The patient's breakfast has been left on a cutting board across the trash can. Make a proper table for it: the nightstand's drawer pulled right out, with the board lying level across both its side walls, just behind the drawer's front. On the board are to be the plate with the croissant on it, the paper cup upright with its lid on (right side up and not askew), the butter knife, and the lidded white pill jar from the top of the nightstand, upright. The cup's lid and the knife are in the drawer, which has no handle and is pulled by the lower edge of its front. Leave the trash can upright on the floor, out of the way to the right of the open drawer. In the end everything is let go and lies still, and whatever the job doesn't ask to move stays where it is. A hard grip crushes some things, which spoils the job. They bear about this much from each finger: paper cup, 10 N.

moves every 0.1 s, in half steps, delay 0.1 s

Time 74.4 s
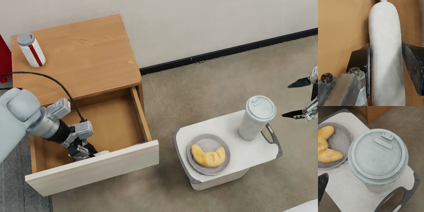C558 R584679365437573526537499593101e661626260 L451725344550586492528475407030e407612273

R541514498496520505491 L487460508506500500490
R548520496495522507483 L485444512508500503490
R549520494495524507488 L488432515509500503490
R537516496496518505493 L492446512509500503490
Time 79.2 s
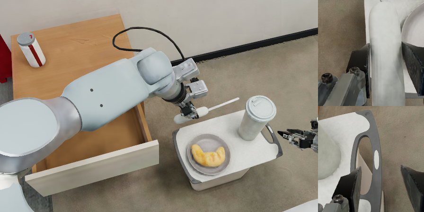C558 R601724367459565564591526532040e661627247 L529706373543589514531500405030e443603297

L501510504
L497504503
L497500503
hold
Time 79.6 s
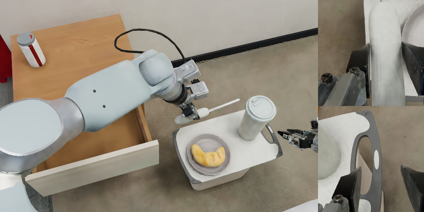C558 R601724367459565564591526532040e661627247 L530708373543589514531500405030e443605298

L497500503
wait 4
L500510500
L500520500
L502544494
L503560492
L501564490
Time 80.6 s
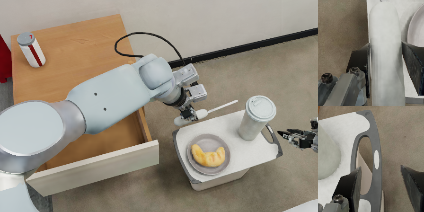C558 R601724367459565564591526532040e661627247 L529713374543589515531501405030e444608298

L502556494e497548503
L502544494e495544502
L506526494
L503520497
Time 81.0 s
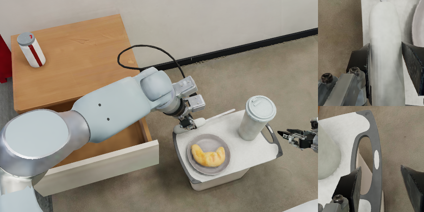C558 R601724367459565564591526532040e661627247 L529723373542589514531500405030e444615299

L502520501
L503522497
L503520497
L503514497
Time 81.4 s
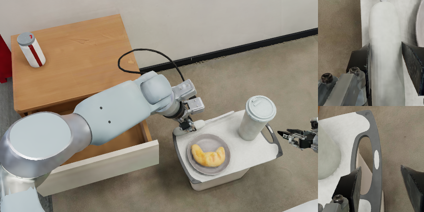C558 R601724367459565564591526532040e661627247 L529727373543589514531500405030e444619299

L503514497e494522498
L503514499e494524498
L506512496
L503508497
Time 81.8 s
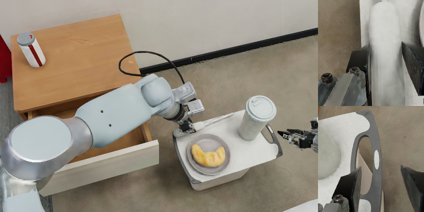C558 R601724367459565564591526532040e661627247 L529729373542589514531501405030e444621299

L503508497
L503504497
L503502497
hold
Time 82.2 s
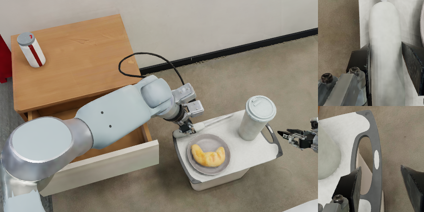C558 R601724367459565564591526532040e661627247 L529730373543589514531500405030e444622299

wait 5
L501500498500498500514
L500500500500498500509
L501500498498500499506
hold
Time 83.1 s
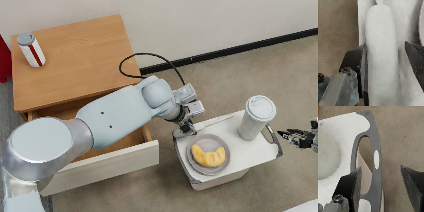C558 R601724367459565564591526532040e661627247 L530730372543589514531500405038e444622299

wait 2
L500496500
L500490500
L500474500
L499460502
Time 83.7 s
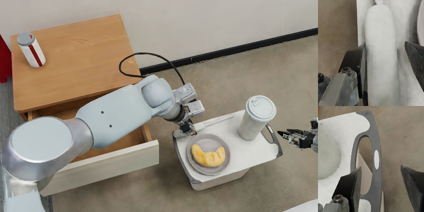C558 R601724367459565564591526532040e661627247 L530729372543589514531500405038e443621299

L499448491506504496500
L498444480509508493500
L494446462514514490500
L498446451520518486500
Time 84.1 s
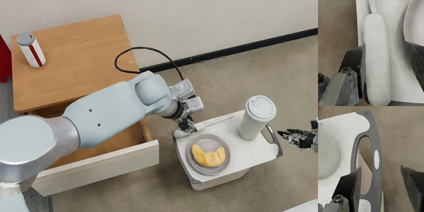C558 R601724367459565564591526532040e661627247 L529719370546587517528503404038e436617296

L495450437521520484500e413496446
L497450431521522482500e414504442
L500450428522522480500
L498452427523522483500
